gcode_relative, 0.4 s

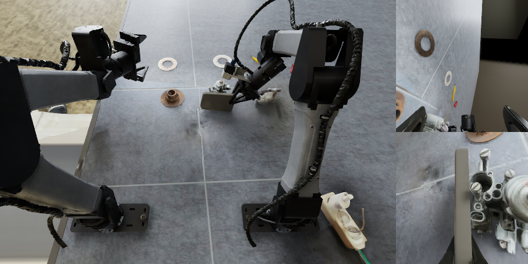R 382 -131 46, -22 66 -71, 94 -4 -33, 14. L 461 165 184, 86 -40 -31, 29 -12 95, 93. Camera -46 -4 560, 50 0 -87, 0 -100 0

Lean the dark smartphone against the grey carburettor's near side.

T1 G91 G1 X0.0 Y-1.7 Z4.2 A-0.1 B-0.3 C-0.5 S40.4
T2 G91 G1 X0.0 Y0.0 Z0.0 A0.0 B0.0 C0.0 S93.2
